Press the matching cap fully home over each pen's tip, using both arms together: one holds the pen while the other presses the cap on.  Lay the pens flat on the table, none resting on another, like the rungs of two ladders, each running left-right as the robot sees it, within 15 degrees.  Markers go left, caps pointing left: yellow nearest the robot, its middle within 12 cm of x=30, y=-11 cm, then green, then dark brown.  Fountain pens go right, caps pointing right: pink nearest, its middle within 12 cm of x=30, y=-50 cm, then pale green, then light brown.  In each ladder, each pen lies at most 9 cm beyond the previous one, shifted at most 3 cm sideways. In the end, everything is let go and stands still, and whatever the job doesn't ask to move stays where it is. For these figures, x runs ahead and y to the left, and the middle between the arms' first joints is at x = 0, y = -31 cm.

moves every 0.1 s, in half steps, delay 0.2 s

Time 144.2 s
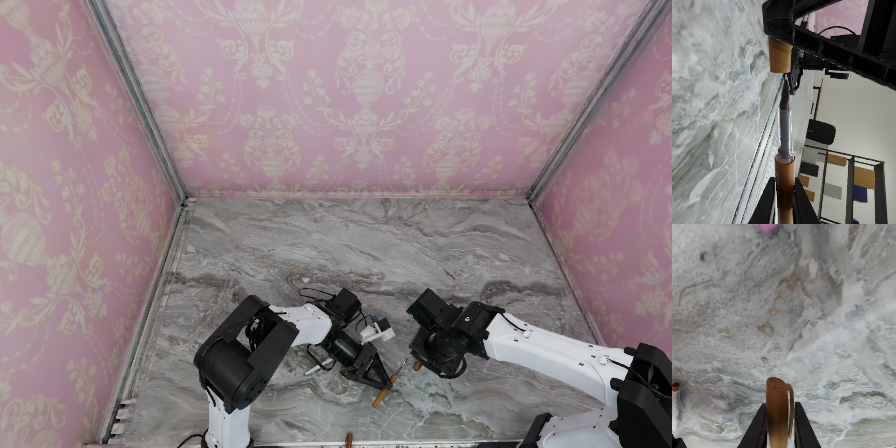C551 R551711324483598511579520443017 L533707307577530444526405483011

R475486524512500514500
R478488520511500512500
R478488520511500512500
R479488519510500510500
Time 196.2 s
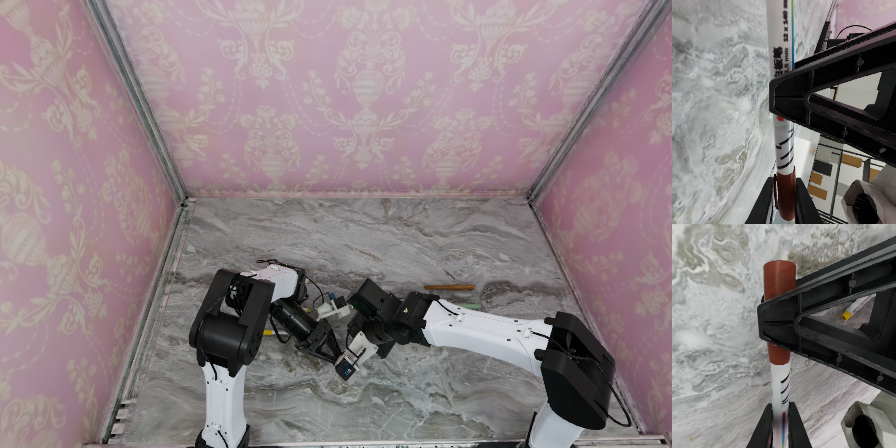C551 R516708335468592523427460555009 L507707321574540446533409476013

R511496516509500496500 L493502483493506505500
R511498516508502497500 L494502485493504505500
R511500516507504495500 L494502485495504506500
R512502514505504497500 L494504487495504506500
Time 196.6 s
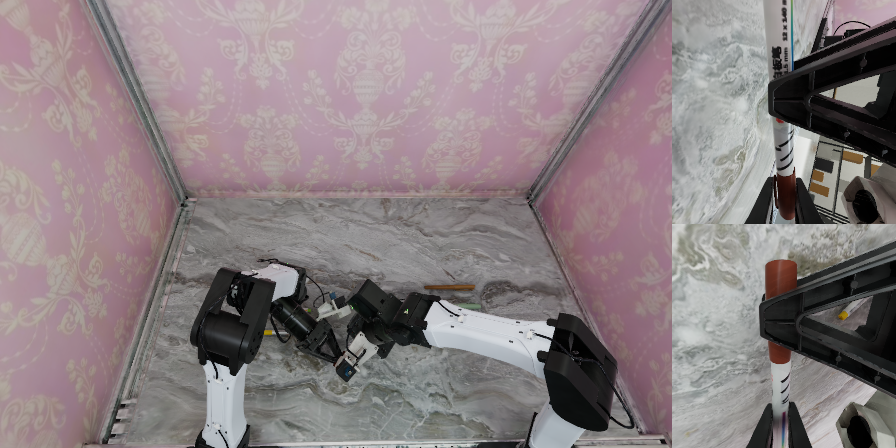C551 R515707335468591524425459553009 L507707321574539445531408475014

R510502515505506497500 L494504487495502506500
R512502514505506497500 L494504487495502506500
R512502514505506497500 L494504487495502506500
R512502514505506497500 L494504487495504506500
R512502514505506497500 L494504487495502506500
R512502514505506497500 L494504487495502506500
R512504514505506497500 L494504487495502506500
R513504515505506497500 L495504489495502506500
R512504514505506497500 L495504489495502506500
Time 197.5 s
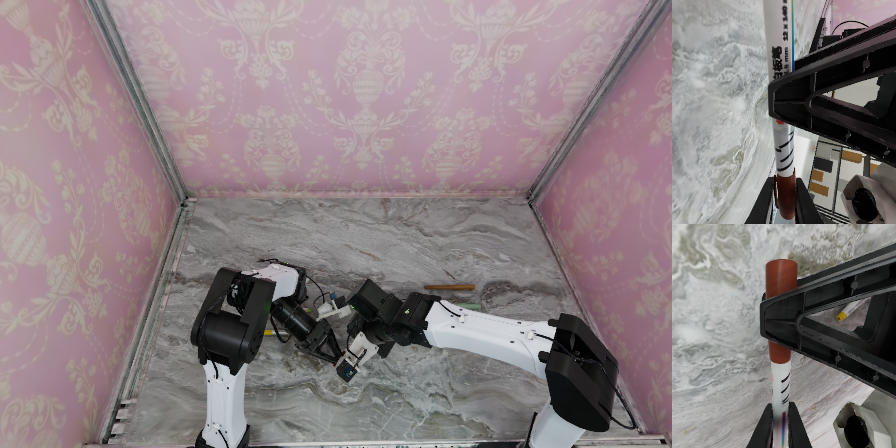C551 R515707335467591525425459552009 L507707321574539445530408476014

R493504490492500506500 L512504514499488503500
R475502464480494514500 L530504540506474498500
R468502454475490517500 L537502550508468497500
R458498446472490522500 L540498565513464494500
R467494467481496518526 L525494553511476492500
R475492481487500514526 L510492539506488491500
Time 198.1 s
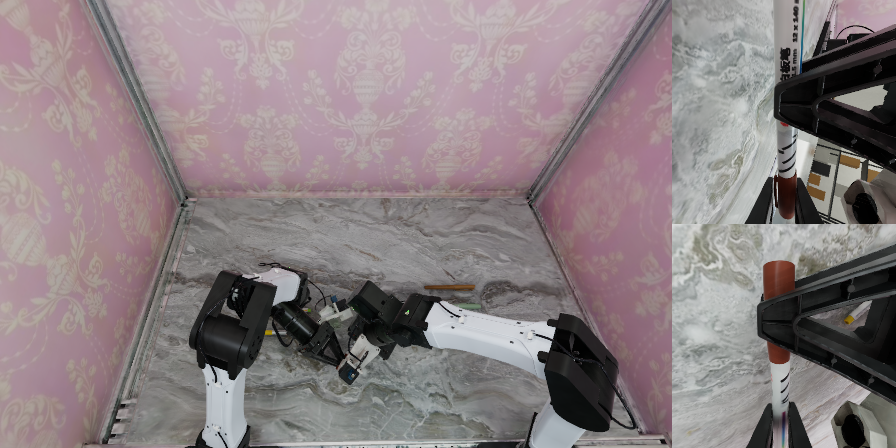C551 R516708334468592523423461550009 L509708320575541447534409478013

R479484480489502512520 L504490534505494489500
R487478475487502509500 L503488532506494488500
R494464470489502508500 L503486537508494487500
R502450467487502506500 L500484539510494486500
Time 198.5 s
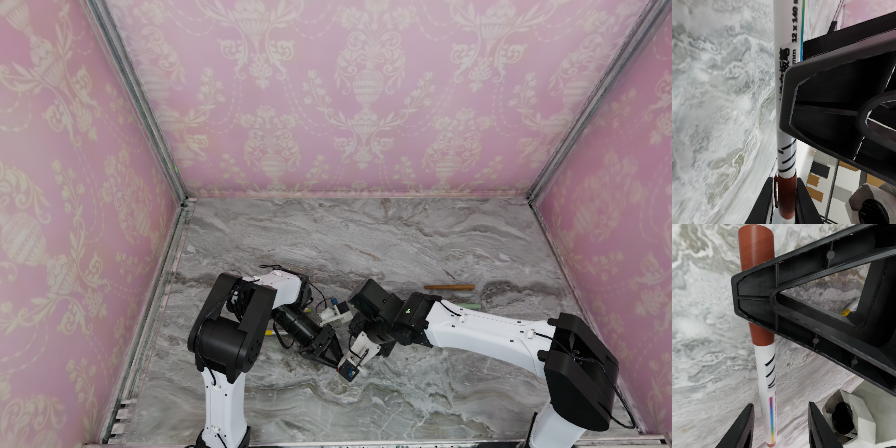C551 R517707336468591526424459550036 L509709318573542446537410480013

R510450462486500507513 L493484553511492488500
R514456456483498507513 L485484566511488488500
R535474456479502505507 L471488584519492496500
R552490456476506504500 L462490592525498505500
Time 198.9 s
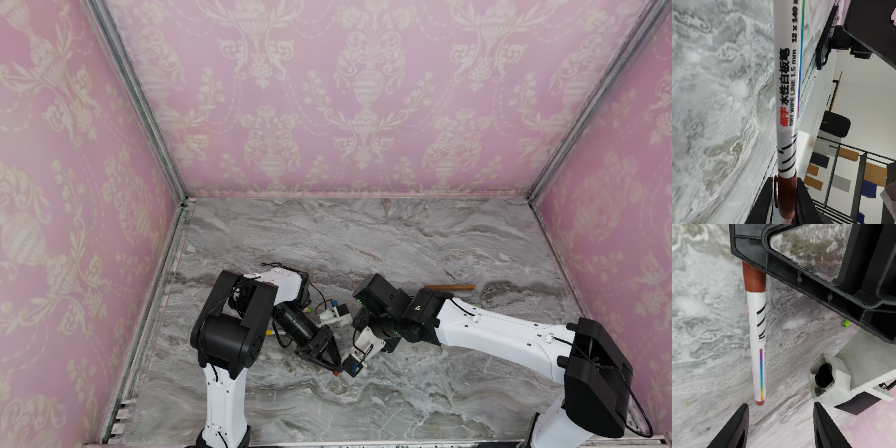C551 R519700337468590531425456550046 L506708317570542442537409479013

R569504459472518502500 L461496588532506514500
R574514459471526501500 L461500581534510520500
R565516460470536502500 L463504572536512524500
R562520459470542502500 L464508574536512524500
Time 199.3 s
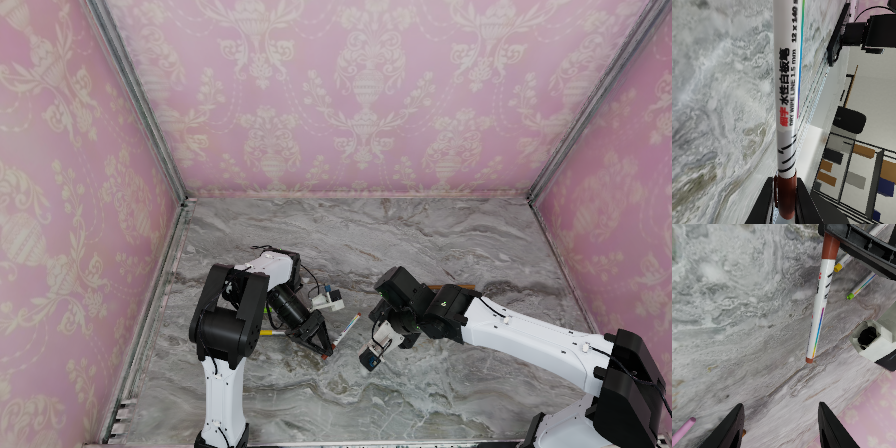C551 R530695338470589533429456554049 L500707326563551442540414468013

R559520462468548503500 L462510578540512523500
R560520463468552503500 L462510582542512522500
R560520463466554504500 L462510582544514521500
R561522462467554506500 L463510587545514520500
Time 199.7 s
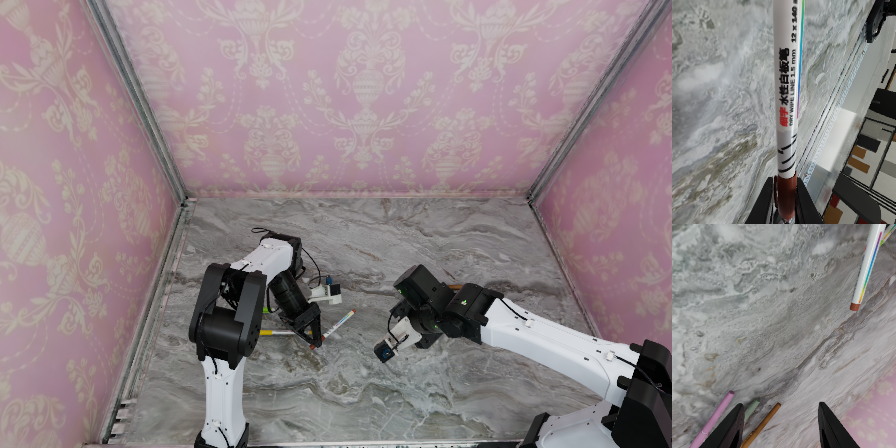C551 R542695339480591536441459569049 L493707331545568442546426450013

R560524461466554507500 L462510589547514519500
R559524459467554508500 L462510592550514516500
R556522461467554508500 L461510595551516513500
R556522461468554510500 L462508599556516510500
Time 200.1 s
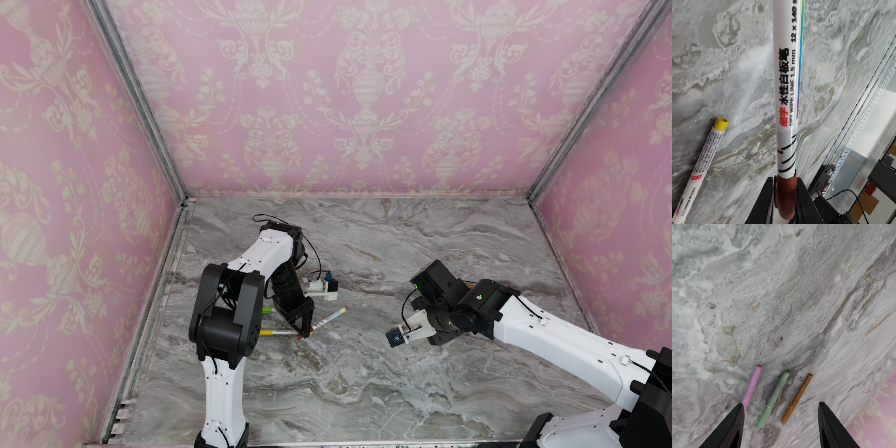C551 R554695341491593536461463584049 L485708337526581447545442432013

R556522461468554510500 L463506611561518507500
R555522460466554511500 L463502616564518504500
R552522459468554513500 L462496624566520500500
R549522461469554514500 L458490629569520498500
